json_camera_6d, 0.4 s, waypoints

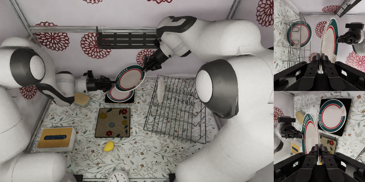R 43 -119 886, -66 53 54, 74 32 59, 6. L -130 -44 928, 100 -7 6, 0 -64 -77, 5. Camera 903, 0 -64 -77
{"right": {"position": [0.043, -0.119, 0.886], "rotation": [-0.140, -0.788, 0.600, 0.741, 0.319, 0.591], "gripper": 0.006}, "left": {"position": [-0.130, -0.044, 0.928], "rotation": [-0.087, -0.763, 0.641, 0.000, -0.643, -0.766], "gripper": 0.005}}

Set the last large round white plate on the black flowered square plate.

{"right": {"position": [0.079, -0.134, 0.866], "rotation": [-0.107, -0.795, 0.597, 0.817, 0.272, 0.509], "gripper": 0.032}, "left": {"position": [-0.163, -0.023, 0.928], "rotation": [-0.082, -0.763, 0.641, 0.058, -0.646, -0.762], "gripper": 0.000}}
